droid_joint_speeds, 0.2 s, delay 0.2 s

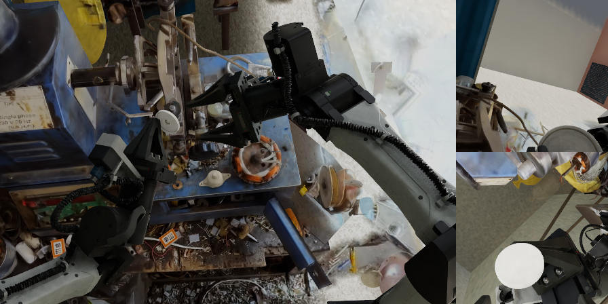R joints 31 100 93 -34 -56 93, 310 38 293, -6 93 -37, -61 -33 -72, 57. L joints -45 74 22 71 -30 -12, 307 117 281, 93 -24 27, -32 -88 35, 2. Camera -10 6 904, 39 -2 -92, -3 -100 1

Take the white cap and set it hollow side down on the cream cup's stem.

[0.00, 0.00, -0.03, 0.06, -0.02, 0.03, 0.40, 0.00, 0.00, 0.00, 0.00, 0.00, 0.00, 1.00]
